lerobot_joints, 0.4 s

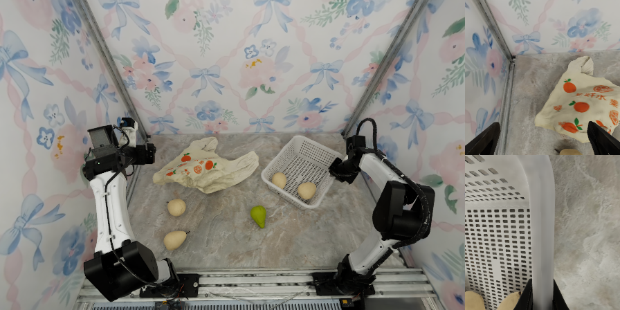R joints -11 102 78 -47 -4 32, 395 -368 95, 32 1 -95, -63 -74 -22, 14. L joints 24 79 84 -44 19 17, 378 408 309, 80 -1 -60, -3 -100 -2, 91. Camera -114 80 865, 64 0 -77, -1 -100 -1
{"right_j1.pos": -11.0, "right_j2.pos": 102.4, "right_j3.pos": 77.8, "right_j4.pos": -46.9, "right_j5.pos": -4.2, "right_j6.pos": 31.7, "right_grip.pos": 16, "left_j1.pos": 24.3, "left_j2.pos": 78.6, "left_j3.pos": 84.1, "left_j4.pos": -44.2, "left_j5.pos": 19.1, "left_j6.pos": 16.5, "left_grip.pos": 100}

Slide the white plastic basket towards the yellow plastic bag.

{"right_j1.pos": -6.1, "right_j2.pos": 117.2, "right_j3.pos": 97.5, "right_j4.pos": -55.4, "right_j5.pos": -5.1, "right_j6.pos": 19.8, "right_grip.pos": 0, "left_j1.pos": 24.3, "left_j2.pos": 78.6, "left_j3.pos": 84.1, "left_j4.pos": -44.2, "left_j5.pos": 19.1, "left_j6.pos": 16.5, "left_grip.pos": 100}
